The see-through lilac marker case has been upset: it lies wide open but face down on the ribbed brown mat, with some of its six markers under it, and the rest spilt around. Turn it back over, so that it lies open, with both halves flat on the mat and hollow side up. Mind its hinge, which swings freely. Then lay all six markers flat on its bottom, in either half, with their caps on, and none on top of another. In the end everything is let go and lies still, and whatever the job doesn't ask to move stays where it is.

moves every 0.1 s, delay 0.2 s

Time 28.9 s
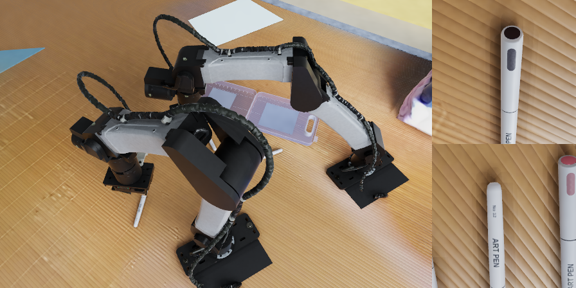C555 R485666377496599512594500533036 L455667328500600499600500491036

R498505500 L504503499
R499505500 L504503499
R499505500 L504503499
R499505500 L504503499
R499505500 L504503499
R500505500 L504503499
R500505500 L503503499
R500505500 L502502499
R500505500
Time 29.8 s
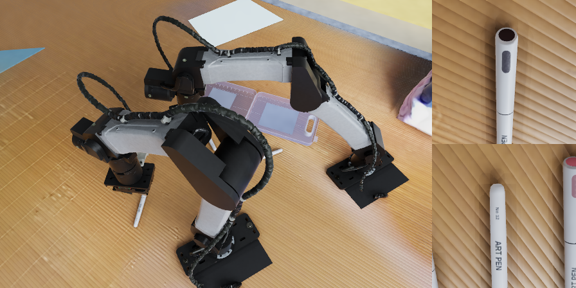C555 R485666377496599512594500533036 L456667328501600499600499491036

R499505500
R500504500
R500504501
R500504501
R500504501
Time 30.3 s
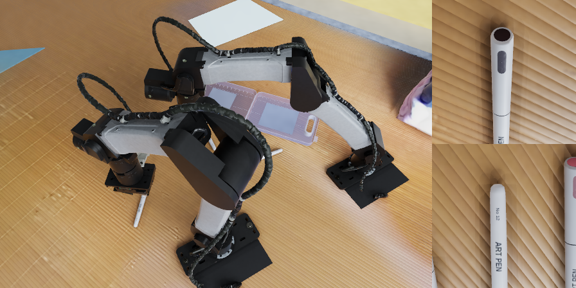C555 R485667377496599512594500534036 L456668328502600499600498491036

R500503500
R500503500
R500503501
R500503501
R500503501
R500503501
R500503501
R498509501 L499504500500501500500
R496516502 L498511501
R496525502 L497518501500502501500
R497533502 L495522503
R498528501 L493516504501501503500
R496524502 L491514505502501504500
R495519502 L491513505502501504500
R496519502 L493515504501501503500
